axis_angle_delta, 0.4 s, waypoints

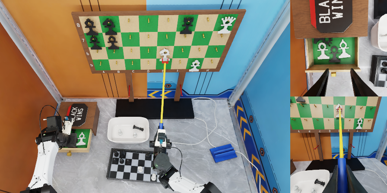R 421 -81 253, 99 -8 9, -8 -100 1, 18. L 396 379 156, 36 1 -93, -2 -100 -1, 51. Camera 4 -18 1129, 57 1 -82, 1 -100 -1

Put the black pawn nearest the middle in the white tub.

right position: 0.1 -0.1 -0.1; rotation: -0.55 0.48 -0.68 0.2; gripper: 0.0
left position: -9.3 -6.2 5.6; rotation: -0.16 -0.82 -0.55 14.0; gripper: 5.6
